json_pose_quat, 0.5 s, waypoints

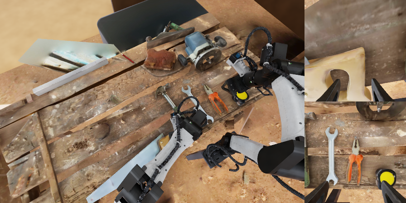R 221 -442 190, 42 1 -91, -1 -100 -1, 81. L 140 -145 25, -1 0 -100, -25 -97 0, 49. Camera 103 23 784, 33 -19 -92, -50 -87 0
{"right": {"position": [0.221, -0.442, 0.190], "rotation": [0.004, -0.977, 0.004, -0.215], "gripper": 0.081}, "left": {"position": [0.140, -0.145, 0.025], "rotation": [0.001, 0.992, -0.128, -0.004], "gripper": 0.049}}

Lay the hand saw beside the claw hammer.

{"right": {"position": [0.221, -0.443, 0.190], "rotation": [0.003, -0.976, 0.004, -0.216], "gripper": 0.082}, "left": {"position": [0.140, -0.145, 0.015], "rotation": [0.003, 0.992, -0.126, -0.003]}}
